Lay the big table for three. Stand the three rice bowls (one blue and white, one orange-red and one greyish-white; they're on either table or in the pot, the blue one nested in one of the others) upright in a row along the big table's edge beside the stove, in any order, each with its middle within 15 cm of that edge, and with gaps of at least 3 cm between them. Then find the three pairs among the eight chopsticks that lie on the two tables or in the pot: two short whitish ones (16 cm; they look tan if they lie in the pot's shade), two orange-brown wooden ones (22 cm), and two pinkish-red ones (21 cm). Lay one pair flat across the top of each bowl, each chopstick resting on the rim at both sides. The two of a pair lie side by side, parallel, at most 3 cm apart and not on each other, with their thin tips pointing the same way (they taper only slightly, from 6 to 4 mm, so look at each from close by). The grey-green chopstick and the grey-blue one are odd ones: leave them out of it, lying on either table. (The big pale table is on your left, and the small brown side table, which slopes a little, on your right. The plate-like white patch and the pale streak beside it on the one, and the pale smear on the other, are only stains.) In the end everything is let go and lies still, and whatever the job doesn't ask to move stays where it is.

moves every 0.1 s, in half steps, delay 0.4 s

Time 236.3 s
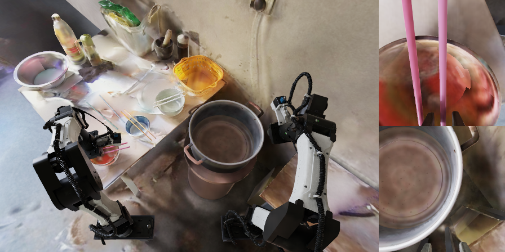C559 R578667344490587549598500520024 L416702336512599507528503404016

L512388475512500505500
L518378465514500505500
L522382448512500503500
L526386442512500503500
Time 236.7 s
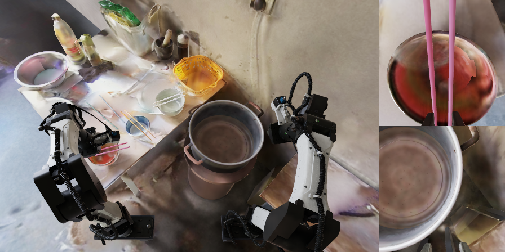C559 R578667344490587549598500520024 L415693337506598517528514405016

L519424455
L510460467
L503490480494496494500
L499496488494496496500
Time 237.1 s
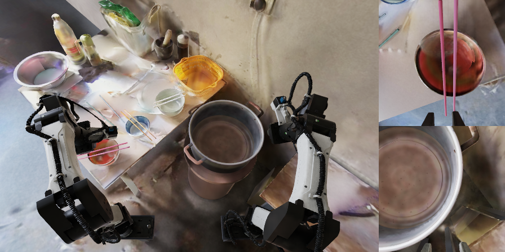C559 R578667344490587549598500520024 L418675335502596528525527407016

L497496492496496496500
L496494494
L496494494
L494494494
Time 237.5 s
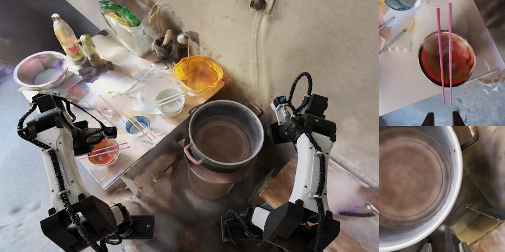C559 R578667344490587549598500520024 L420668331501595530524529408016

L494494496
L494494496
L494494496
L494494496
L494494496
L494496496
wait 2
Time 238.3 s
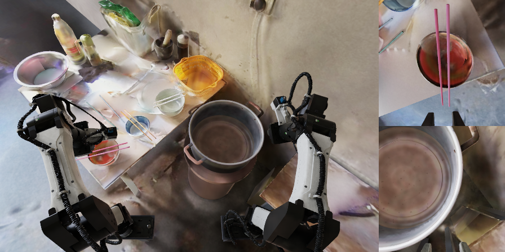C559 R578667344490587549598500520024 L420668330502595530525529407016

hold
hold
hold
hold
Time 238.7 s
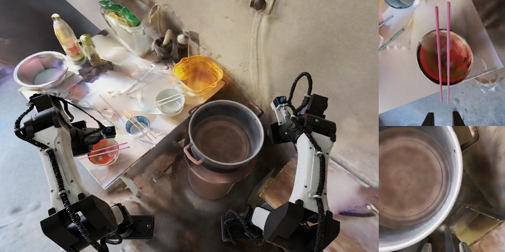C559 R578667344490587549598500520024 L419667330502595530526528408016

hold
hold
hold
hold
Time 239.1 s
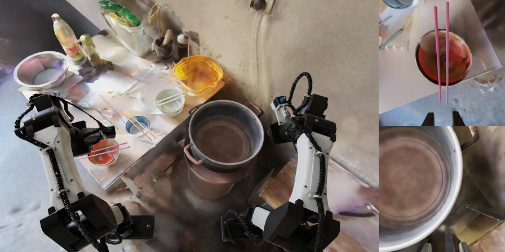C559 R578667344490587549598500520024 L419667330502596529526527407016

hold
hold
hold
hold
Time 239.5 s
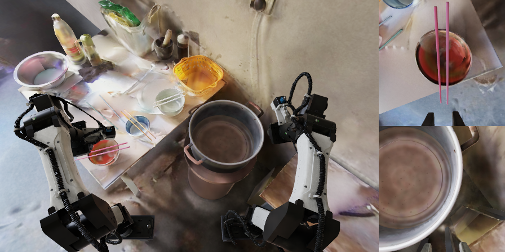C559 R578667344490587549598500520024 L419667330502596529526527408016

hold
hold
hold
hold
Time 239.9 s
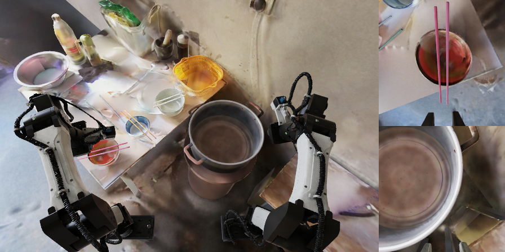C559 R578667344490587549598500520024 L419667330502596529526527407016

done
